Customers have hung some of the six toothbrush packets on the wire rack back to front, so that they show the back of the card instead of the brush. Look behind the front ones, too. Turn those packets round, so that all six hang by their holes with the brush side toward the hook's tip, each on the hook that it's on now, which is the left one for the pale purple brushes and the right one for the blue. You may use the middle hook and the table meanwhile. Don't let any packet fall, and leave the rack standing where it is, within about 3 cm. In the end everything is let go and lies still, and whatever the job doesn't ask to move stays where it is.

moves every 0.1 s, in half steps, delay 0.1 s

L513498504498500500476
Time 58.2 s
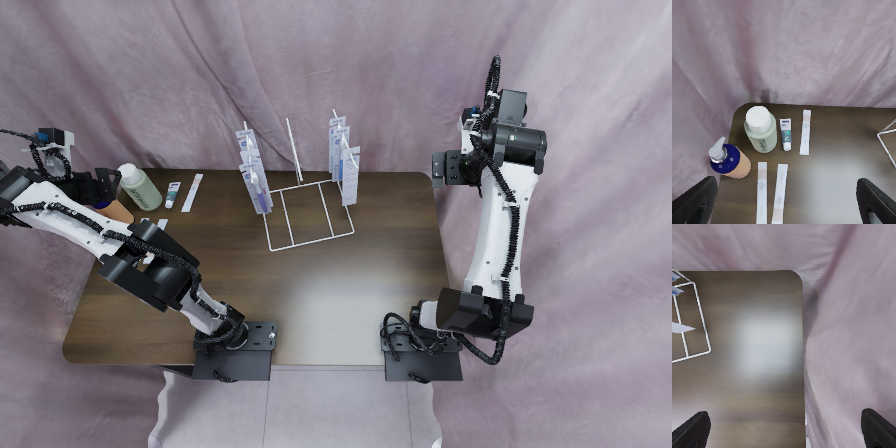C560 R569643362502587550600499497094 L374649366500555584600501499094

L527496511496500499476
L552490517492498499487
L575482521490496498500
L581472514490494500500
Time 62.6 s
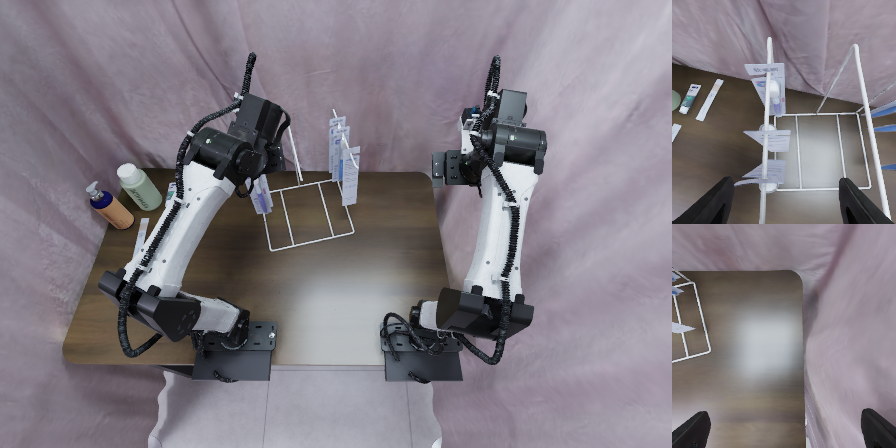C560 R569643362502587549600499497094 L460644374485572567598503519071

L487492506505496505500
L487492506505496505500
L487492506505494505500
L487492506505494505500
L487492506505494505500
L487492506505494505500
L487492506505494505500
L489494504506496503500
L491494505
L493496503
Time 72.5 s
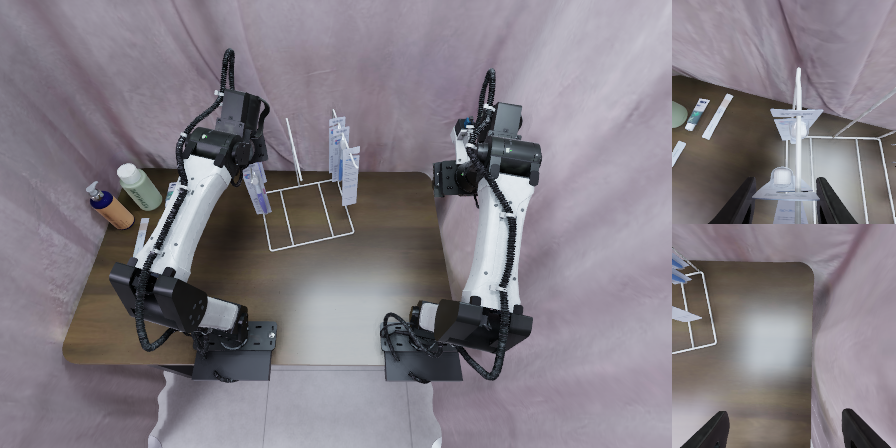C560 R565647358496586550600503504070 L450650386480569569597505524041

R420498484544450514500 L461492515
R419500486544448514500 L452492516504502501500
R418500492546448514500 L455488488500508500500
R420500494549446513500 L466486462498514502500
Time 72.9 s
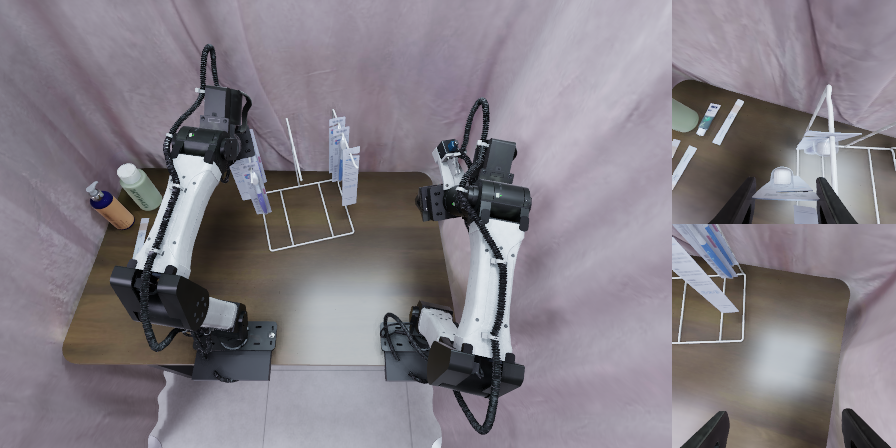C560 R556651351479577560597507524070 L441649388477568569596506526041

R424498505549450513500 L482488430494526501500
R430492514547452512500 L489490403490536500500
R442486520543460512500 L495504402486536500500
R445486527543462512500 L506518397482542499500
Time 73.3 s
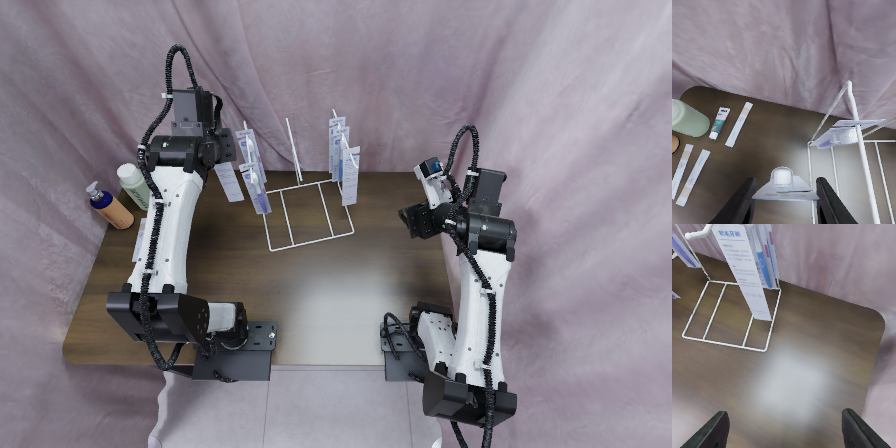C560 R548656349462565566590508543070 L435645381482567572598506519041

R442486530544462514500 L520530398480548497500
R446484527540466513500 L523532405480544497500
R444482531544464516500 L538524401487548496500
R439480536546462518500 L550522399491554494500
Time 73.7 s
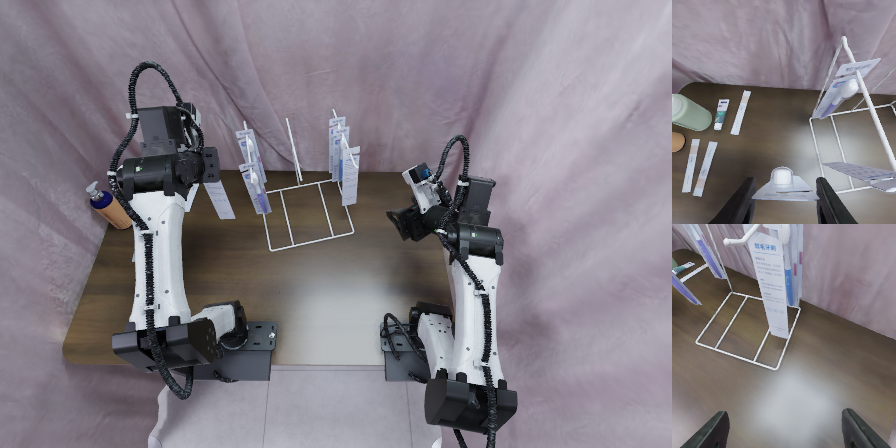C560 R541661353448553567582507557070 L433644368495570571600507500041

R446478529540466517500 L548524415491546492500
R442476530541464519500 L560522425493548493500
R437476536543462524500 L573524434495554491500
R426488530540458529500 L580528439495560491500
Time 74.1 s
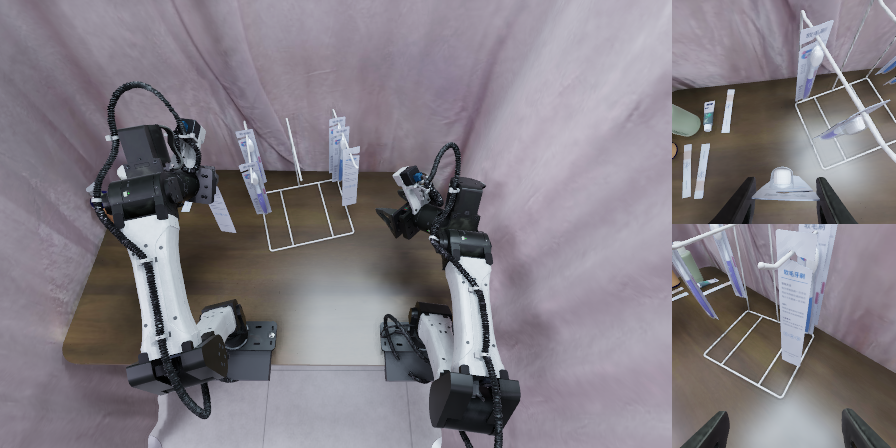C560 R535663357435538566572503569070 L438645359510570571598507480041

R422492527537458531500 L583524444497560491500
R425482513537458531500 L587520454499562492500
R427476501539456531500 L590522461497562491500
R428472483540454529500 L591522467497562491500
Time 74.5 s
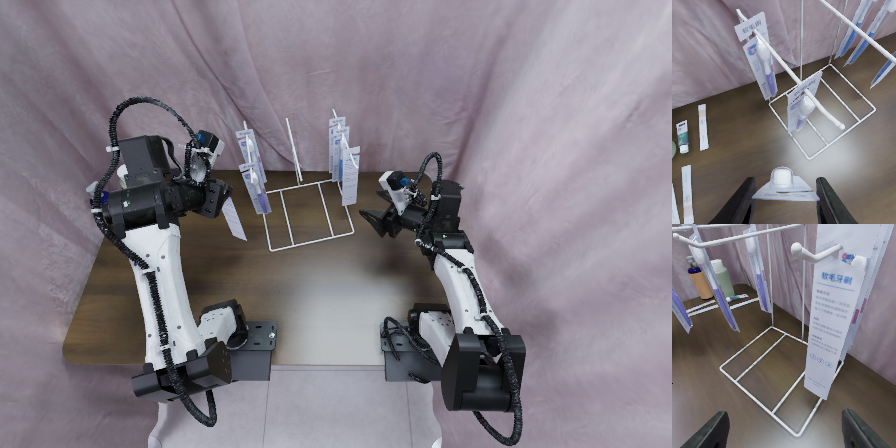C560 R525670361420524555558508581070 L447646356528569567589508456041

R429478467536452529500 L593522470495562491500
R430482445534450526500 L592526476494560491500
R433486431532450526500 L591530478490560490500
R439486418531450522500 L587534479489556492500
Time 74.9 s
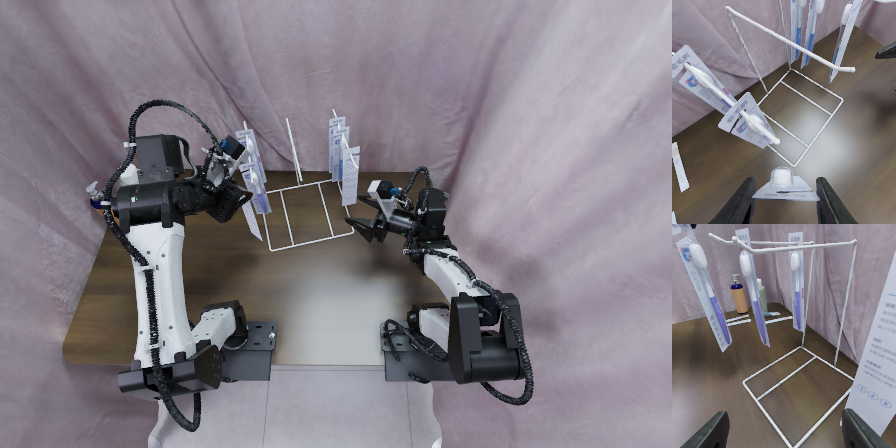C560 R516674357409511540541507591070 L458646355544567560575510435041

R445486411527450519500 L583532478489554492500
R458480426525458517500 L567528479489542492500
R459480444518464511500 L569522476493544493500
R458484462511468508500 L576522475493548493500
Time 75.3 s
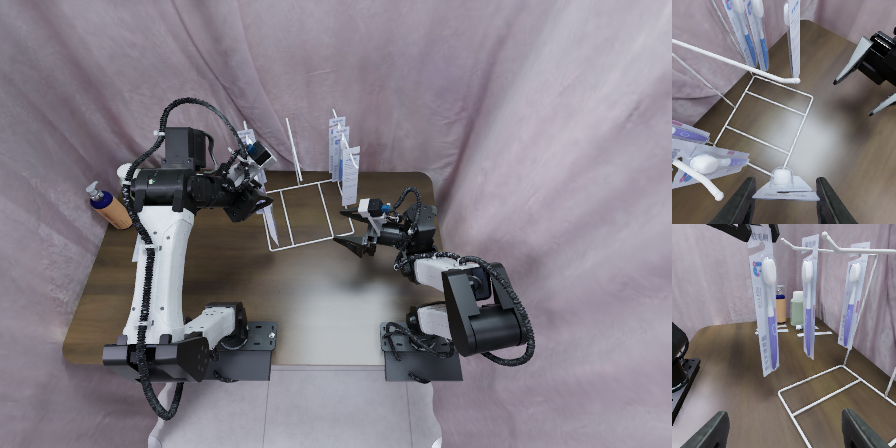C560 R509676347402501521521504598070 L469650355557568546557507418041

R468484472509476506500 L586526471493554493500
R482484485508486503500 L584526470491552492500
R493478493509492504500 L562520470493538493500
R495476495509494504500 L552518469493534493500
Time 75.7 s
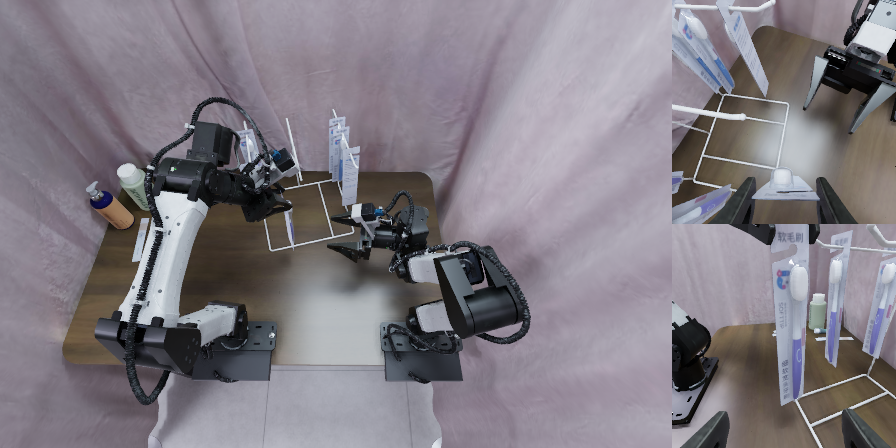C560 R505677344401500512512504599070 L482652353567569529534507406041

R495476495509494504500 L546516468493530493500
R495478495509494504500 L549518466491530492500
R495478495509494504500 L544518467489526494500
R495478495509494504500 L536518470489522494500
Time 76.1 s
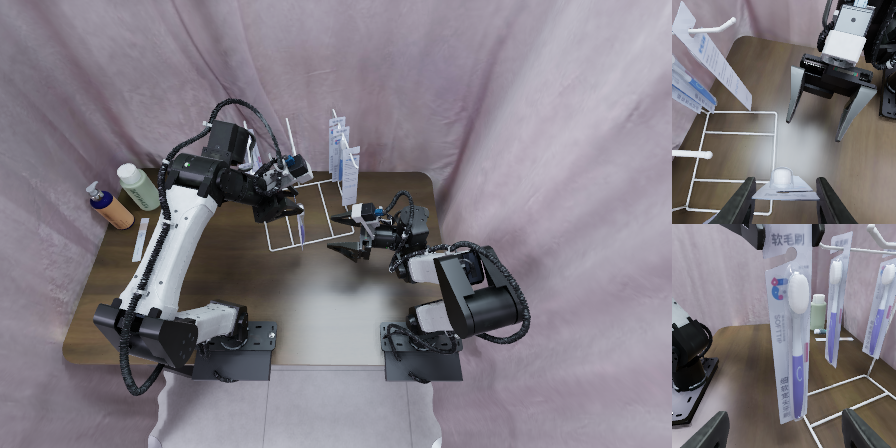C560 R505677344401499512512504599070 L487653352570568522522508403041

R495480495510494502500 L532518471489520494500
R495480495508494501500 L528516470489518494500
R495480495508494501500 L528516468489520494500
R495480495508494501500 L528518468487518494500
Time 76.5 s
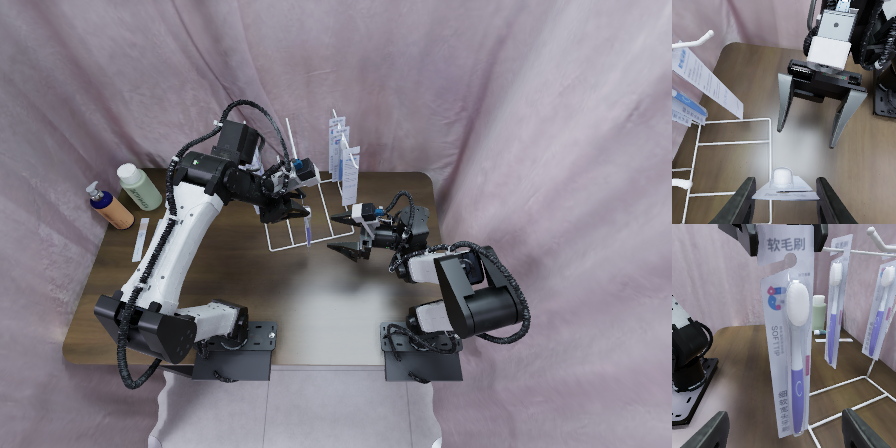C560 R505677344401499512512503599070 L491654351572567517516509402041

R495482495508494501500 L524516470487516496500
R495484495508494501500 L517516473487512496500
R495484495506494501500 L513514474487510496500
R495484495506494501500 L511512473487508496500
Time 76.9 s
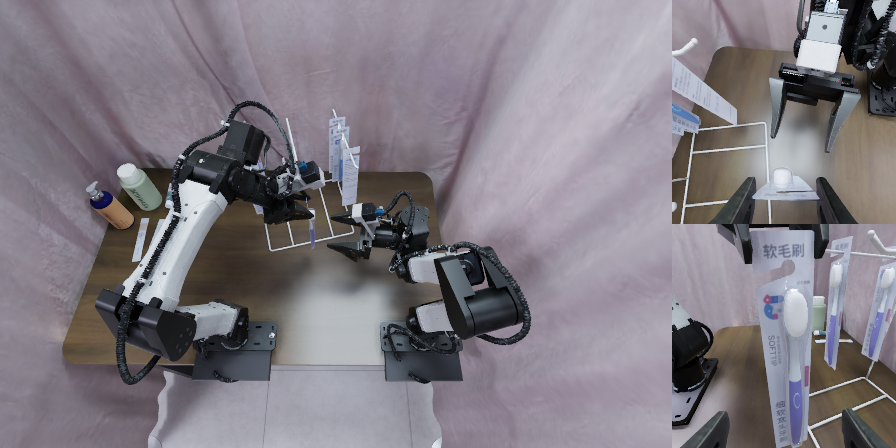C560 R505676344401499512512503599070 L492654350572567515512509401041

R495484495508494501500 L510512475487508496500
R495484495506494501500 L510512475487508496500
R495484495506494501500 L510512475487508496500
R495484495506494501500 L511512473487508496500
R495484495506494501500 L511510473487506496500
